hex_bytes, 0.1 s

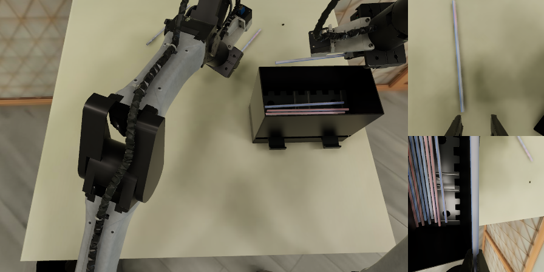R 283 430 347, -5 95 31, -10 -32 94, 5. L 77 586 444, 44 81 39, 75 -9 -66, 30. Camera 654, 2 92 38, 100 -2 0

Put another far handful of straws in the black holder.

7FC7FF8058067F9803F5A7E080D82F80C805801AB9
